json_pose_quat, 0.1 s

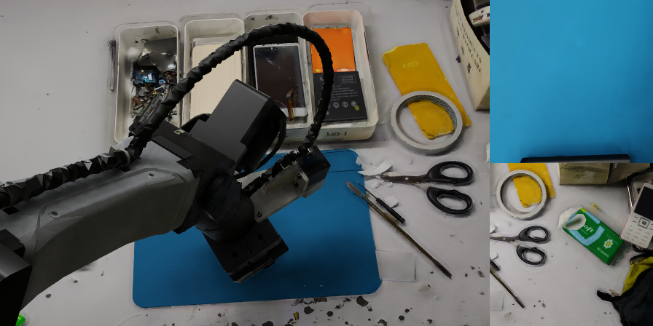R 272 -277 322, 48 0 -87, 0 -100 0, 93. L 266 31 30, 14 -22 -97, -86 -52 -1, 69. Camera -4 5 704, 48 4 -88, 1 -100 -4
{"right": {"position": [0.272, -0.277, 0.322], "rotation": [0.001, 0.968, 0.001, 0.250], "gripper": 0.093}, "left": {"position": [0.266, 0.031, 0.030], "rotation": [0.062, 0.863, -0.488, 0.116], "gripper": 0.069}}

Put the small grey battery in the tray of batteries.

{"left": {"position": [0.266, 0.031, 0.014], "rotation": [0.062, 0.864, -0.487, 0.107], "gripper": 0.068}}
